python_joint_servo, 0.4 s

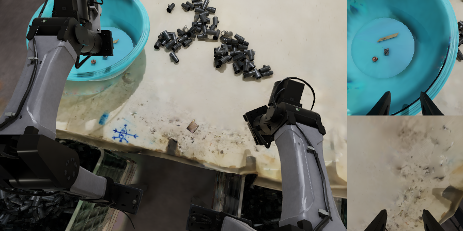R joints -5 91 69 -55 4 49, 329 -226 111, 23 -8 -97, -80 -58 -15, 50. L joints 15 100 95 -50 1 0, 440 310 217, 56 15 -82, 25 -97 0, 42. Camera 103 -8 700, 32 8 -94, 25 -97 0
right.servo_j([-0.096, 1.581, 1.213, -0.952, 0.066, 0.856])
right.gripper.move(0.050)
left.servo_j([0.261, 1.737, 1.666, -0.871, 0.013, -0.003])
left.gripper.move(0.042)

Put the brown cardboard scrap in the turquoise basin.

right.servo_j([-0.251, 1.505, 1.183, -0.997, 0.018, 0.805])
right.gripper.move(0.051)
